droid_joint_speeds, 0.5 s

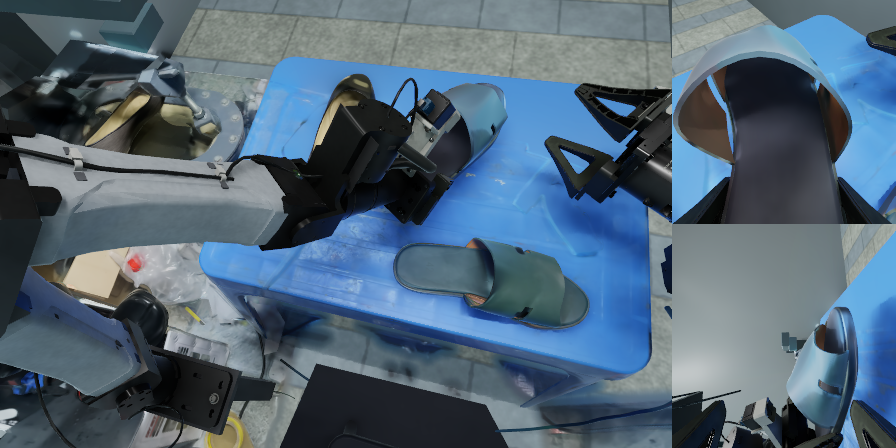R joints 6 112 36 74 -49 91, 407 -141 286, 58 82 -1, -3 0 -100, 91. L joints -42 101 49 15 -4 -3, 354 13 222, 64 -47 -61, -59 -81 1, 72. Camera 59 -2 708, 35 22 -91, 25 -96 -13

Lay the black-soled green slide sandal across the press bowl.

[-0.24, -0.27, -0.08, -0.14, -0.24, 0.02, 0.00, 0.30, -0.86, -0.46, -0.50, -0.22, -0.18, 0.66]
